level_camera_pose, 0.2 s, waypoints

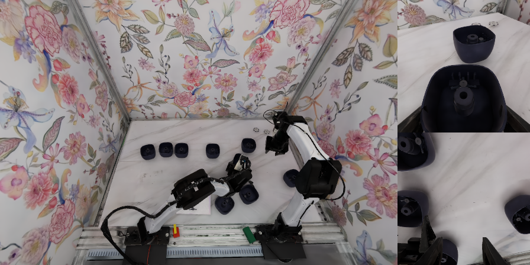R 384 744 480, 1 100 4, 95 0 -30, 47. L 240 862 474, 33 36 87, 93 3 -37, 82. Camera 910, 0 77 64, 100 0 0
R596686370501600504595500470047 L560715369533536587593503463082

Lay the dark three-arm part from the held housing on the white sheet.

R578683368502600502586499449047 L556702365547536581586502450071
